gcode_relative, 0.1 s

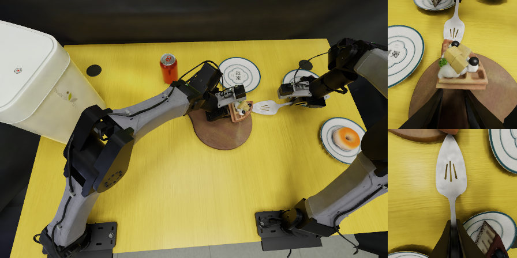R 388 -402 55, 6 21 -98, 100 -2 6, 11. L 378 -159 34, 6 -70 -71, -100 -9 1, 40. Camera 94 -5 612, 35 -5 -93, -6 -100 3

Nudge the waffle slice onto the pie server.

T1 G91 G1 X0.0 Y0.0 Z0.0 A0.0 B0.0 C0.0 S0.0
T2 G91 G1 X0.9 Y-6.8 Z2.8 A-0.4 B-0.1 C-0.2 S39.5
